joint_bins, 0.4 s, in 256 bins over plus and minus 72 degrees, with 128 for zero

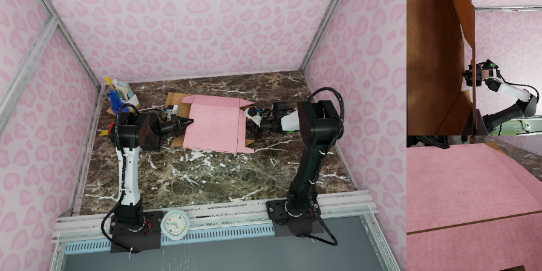R joints -2 117 50 13 -58 -50, 390 -173 15, 34 84 -42, 93 -38 -1, 0. L joints -10 138 56 81 67 -89, 414 68 55, 22 -98 0, 0 0 100, 2. Camera -164 39 869, 52 -2 -85, -8 -100 -3

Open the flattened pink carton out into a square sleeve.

128 128 128 128 128 127 0 128 125 138 117 128 127 0
